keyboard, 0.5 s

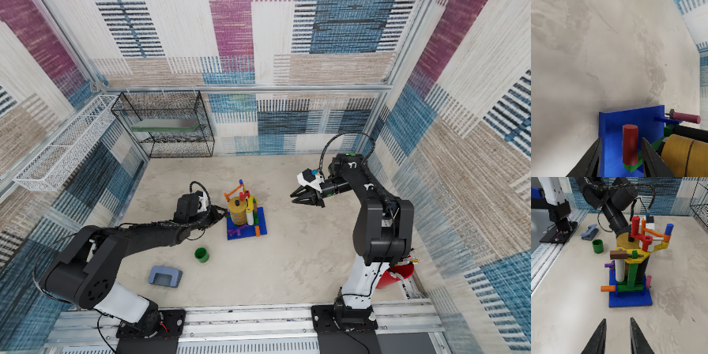R 94 583 372, -92 37 -10, -10 2 99, 20. L -186 742 401, 53 63 57, 70 -70 12, 36. Camera 794, -1 78 62, 100 1 0

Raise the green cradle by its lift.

R> f1 s1 x1 L> d1 f3 w1
